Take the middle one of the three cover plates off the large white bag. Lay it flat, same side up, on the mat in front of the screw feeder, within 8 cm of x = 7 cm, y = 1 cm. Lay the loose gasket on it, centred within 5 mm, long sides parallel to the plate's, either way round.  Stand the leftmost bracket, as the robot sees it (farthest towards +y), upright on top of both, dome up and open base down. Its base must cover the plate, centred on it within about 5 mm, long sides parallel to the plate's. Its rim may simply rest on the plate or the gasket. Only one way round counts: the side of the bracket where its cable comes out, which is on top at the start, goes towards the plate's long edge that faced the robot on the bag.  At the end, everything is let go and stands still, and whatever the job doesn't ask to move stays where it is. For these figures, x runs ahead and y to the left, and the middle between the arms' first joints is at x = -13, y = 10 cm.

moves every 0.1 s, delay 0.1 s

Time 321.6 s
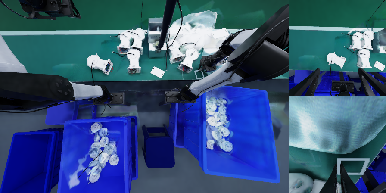C580 R599639327500600501517501402008 L420563343497588548600500506094

R496509498498497501494
R496509498498497501494
R496509498498497501494
R497499496498497501494
R497490495498497501494
R498481494498497501494
R498472493498497501494
R499474497500497500494
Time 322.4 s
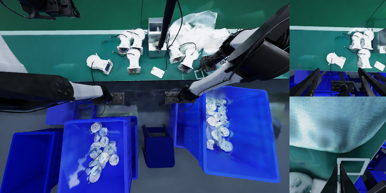C580 R598638326499600499518499402007 L420563343497588548600500506094

R500481499
R499489499
R499493499
R500493501
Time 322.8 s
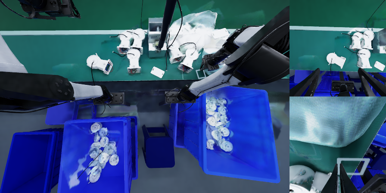C580 R598634325499600499518499402007 L420563343497588548600500506094

R501493501
R501493502
R502494502
R501496502
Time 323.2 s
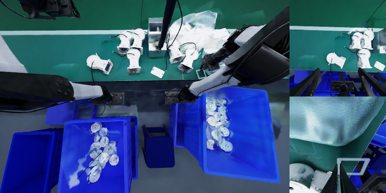C580 R598633325499600499520499402007 L420563343497588548600500506094

hold
hold
hold
R500483498500497500494
R500466494500493500494
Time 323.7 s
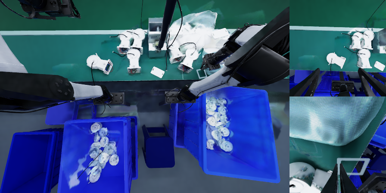C580 R598632325499600499521499402007 L420563343497588548600500506094

R496451492500483500494
R490447488499475501494
R476462486496460502494
R465476486494449503494
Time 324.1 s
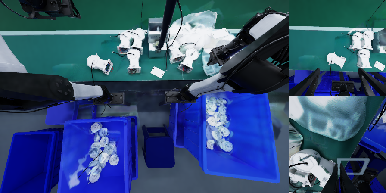C580 R599616325503600504536502407007 L420563343497588548600500506094

R455490489494437503494
R453496493495429502494
R452501494496425502494
R452504494495423501494
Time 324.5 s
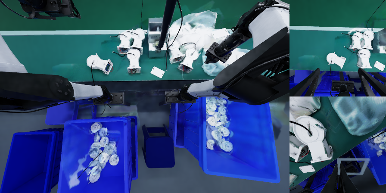C580 R587610324502600503583500445007 L420563343497588548600500506094

R453505495496423501494
R455505495496423501494
R455506494496423501494
R455506493496423500494
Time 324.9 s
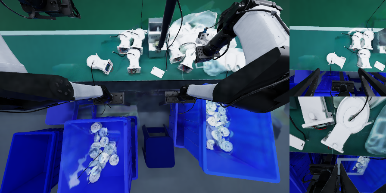C580 R572609324501600502598498520007 L420563343497588548600500506094

R455507492496423500494
R456507491497424501494
R457508490497424501494
R457510489496424500494
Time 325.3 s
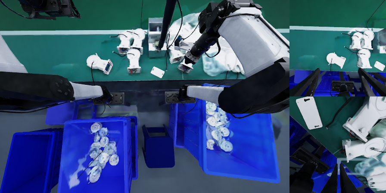C580 R557609323502600502554497584007 L420563343497588548600500506094

R456510488496424500494
R456511489497424500494
R458514490497426500494
R459517491497428499494
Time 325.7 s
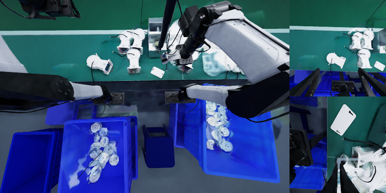C580 R541610320501600503468497595007 L420563343497588548600500506094

R463525493496436499494
R466531494497443499494
R474540497497460499494
R480545500498473499494
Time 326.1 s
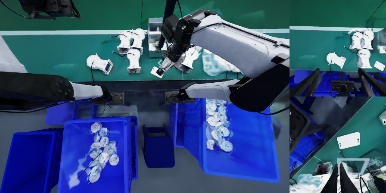C580 R531615318501600502423500564007 L420563343497588548600500506094

R486542502498484500494
R488537503499490501494
R491524502500494501494
R493516500500497501494
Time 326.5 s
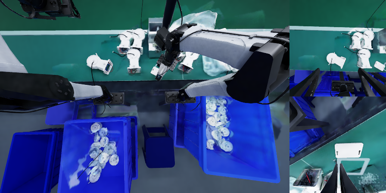C580 R527626319502600501413501549007 L420563343497588548600500506094

R496511498
R499510495497499499494
R500510493496499499494
R501510492496499499494
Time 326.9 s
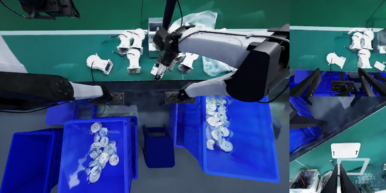C580 R526627320500600503413498549007 L420563343497588548600500506094

R501509493496499499494
R500505495
R498502498
R498500498
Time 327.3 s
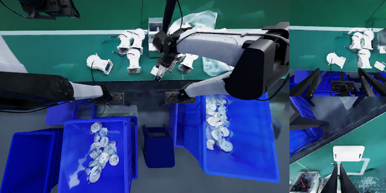C580 R527629319502600501412502548007 L420563343497588548600500506094

R498500498
hold
hold
hold
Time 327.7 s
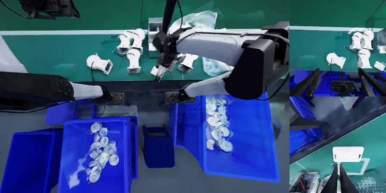C580 R527629319501600500412501548007 L420563343497588548600500506094

hold
hold
R500507499
R500512498500499499494
R499515497
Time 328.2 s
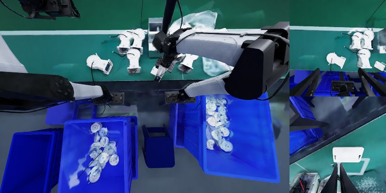C580 R527630318501600500412501548007 L420563343497588548600500506094

R498513498
R498509501
R499508503
R499508503
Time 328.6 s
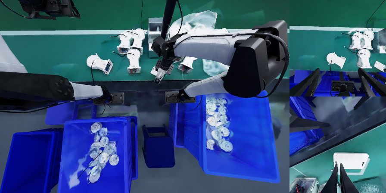C580 R526634316502600499411503546007 L420563343497588548600500506094

R499509503
R500510502
R500507502
R500504502
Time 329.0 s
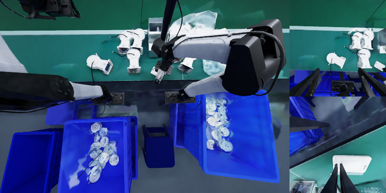C580 R526637316502600499411502546007 L420563343497588548600500506094

R499501503
R499501503
hold
hold
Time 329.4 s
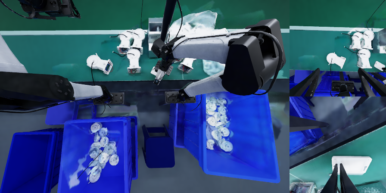C580 R526637317501600499411502546007 L420563343497588548600500506094

hold
hold
R501499500501500499514
R501499500500499499513
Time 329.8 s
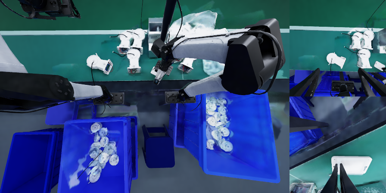C580 R526637317501600499412502547008 L420563343497588548600500506094

R501499501500499499510
hold
hold
hold
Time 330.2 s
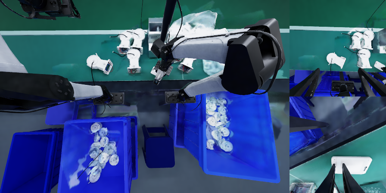C580 R526637317502600500412502547019 L420563343497588548600500506094

R501493500 L501510498496493497500
R501486500 L502519495493487495500
R503467500 L502533492488478492500
R505449499 L502540489484473490500
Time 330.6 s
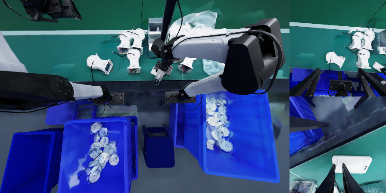C580 R526635317503600499412503547019 L421568342497590543599496514094

R510443497499508505500 L501543489483468488500
R516447493496516507500 L501544488482466488500
R522463487490528511508 L502546487481465488500
R519473485486536515508 L503545486481465488500
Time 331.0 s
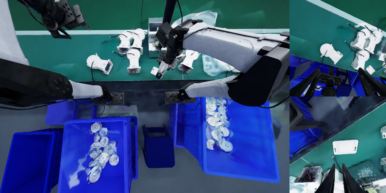C580 R529620320497600502417497555020 L422580340499596529591489540094

R516481486484545521510 L503544486481465488500
R512483488485549525506 L504543486481465488500
R510485490487551528510 L504543486482465488500
R510489488487551529507 L505543486482465488500
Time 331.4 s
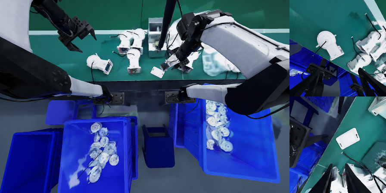C580 R539614319477597496459494591035 L423595336505600508570491571094

R512494487490550531509 L505544487483467488500
R515496488493548533506 L505543488483468488500
R516499489499541531507 L505541491487475490500
R516499492503534530505 L504538493490482493500
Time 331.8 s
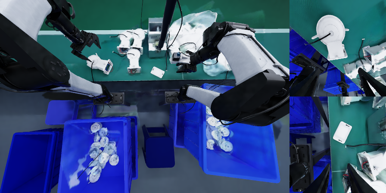C580 R549615315453588509517499598045 L424609333515599495545497589094

R510499495507524525505 L504531495494489496500
R507497497509517520500 L503525497497493497500
R498495500508507514500 L502516497498495498500
R493494501507501509500 L501509496497497498500
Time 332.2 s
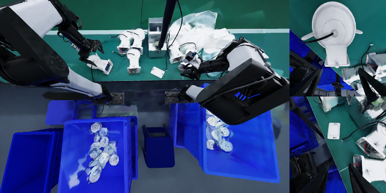C580 R556616313443578525543502590049 L424617332518598495538498592094

R490494502505499507500 L501504495497497499500
R490495501504499506500 L501503493496498498500
R491495500503500506500 L501503492495498498500
R492496500502500505500 L502503491495498498500
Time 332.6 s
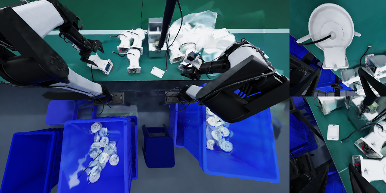C580 R556616313441577527542500591049 L424618333518598496537497593094

R493496500502500504500 L502503491495498498500
R496497500 L502502492496499499500
R498498500 L502501493496499499500
L501500495
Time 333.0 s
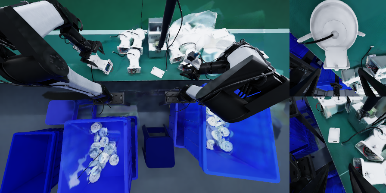C580 R554615313438574528542501591049 L424618332519598494536499593094

L501500497
hold
hold
hold
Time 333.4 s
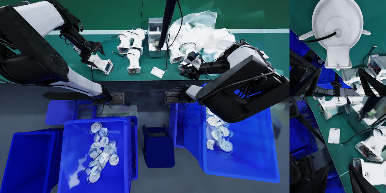C580 R553615313438573528542500591049 L425619331520598492536501593094

hold
L499511502
L498523502501499500500
L498533502
L497537506
L496529510505499501500
